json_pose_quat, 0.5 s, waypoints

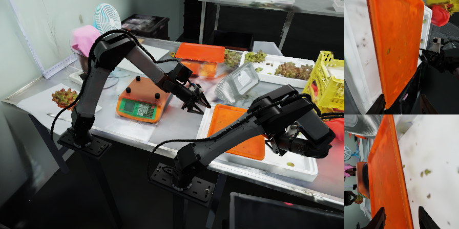R 349 -438 69, 52 68 -52, -9 -56 -82, 45. L 345 -173 130, 9 -85 -52, 8 -51 85, 48. Camera -364 -346 731, 68 32 -66, 42 -91 0
{"right": {"position": [0.349, -0.438, 0.069], "rotation": [0.439, -0.856, 0.165, -0.217], "gripper": 0.045}, "left": {"position": [0.345, -0.173, 0.130], "rotation": [0.490, 0.870, 0.055, 0.019], "gripper": 0.048}}

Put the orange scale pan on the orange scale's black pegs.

{"right": {"position": [0.367, -0.426, 0.059], "rotation": [0.428, -0.859, 0.158, -0.234], "gripper": 0.040}}
